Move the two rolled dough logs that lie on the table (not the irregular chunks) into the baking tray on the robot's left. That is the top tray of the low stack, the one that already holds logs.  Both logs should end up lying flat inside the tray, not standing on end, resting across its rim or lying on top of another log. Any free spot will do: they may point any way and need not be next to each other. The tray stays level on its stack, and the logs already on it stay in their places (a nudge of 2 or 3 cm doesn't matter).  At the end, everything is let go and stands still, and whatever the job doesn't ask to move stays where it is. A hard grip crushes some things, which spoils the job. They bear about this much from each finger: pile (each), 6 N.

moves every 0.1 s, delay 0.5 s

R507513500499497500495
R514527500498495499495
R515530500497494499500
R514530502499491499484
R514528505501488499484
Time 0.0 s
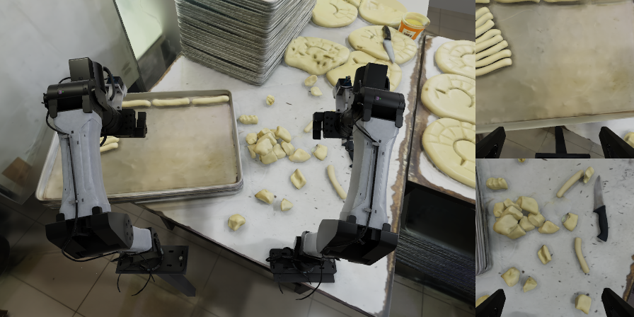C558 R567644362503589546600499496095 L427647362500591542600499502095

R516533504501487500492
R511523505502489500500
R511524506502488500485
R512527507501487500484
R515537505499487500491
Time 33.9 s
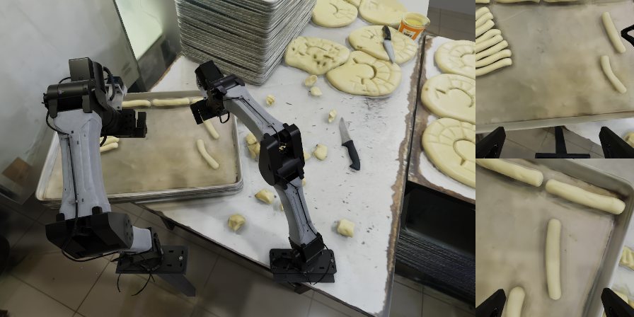C558 R479681410477587544589500546094 L427647362500591542600499502095

R500492500
R500498501
R500503500
R500504500
R500504500
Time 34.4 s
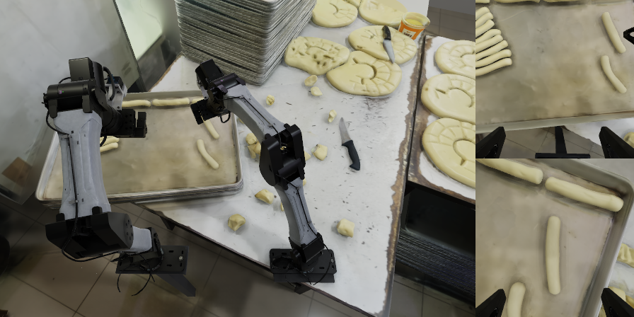C558 R480678409477587544589500546094 L427647362500591542600499502095

R500504500
R500504500
R500504501
R500504501
R500504500
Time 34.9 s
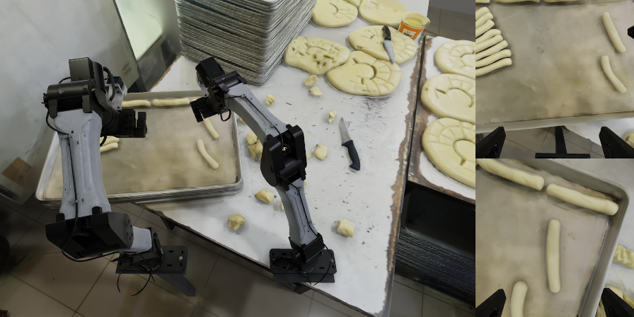C558 R480676409477586545589500546094 L427647362500591542600499502095

R500504501
R500504501
R500503501
R500503501
R500503501
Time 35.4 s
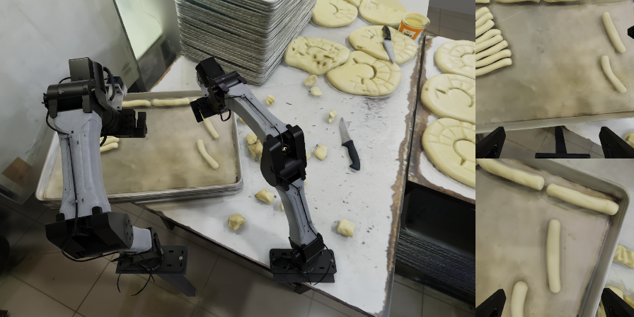C558 R479676409476586545589500546094 L427647362500591542600499502095

R500503500
R500503501
R500503501
R500503500
R500503500
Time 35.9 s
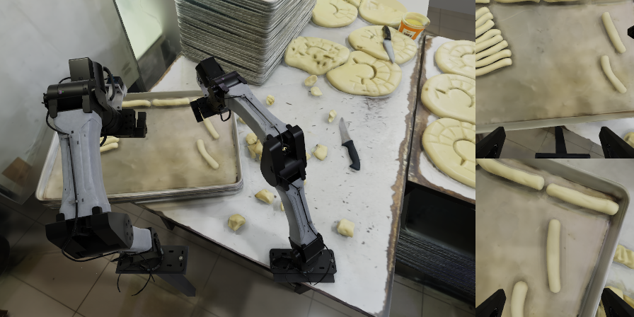C558 R479676409476586545589500546094 L427647362500591542600499502095

R500503500
done
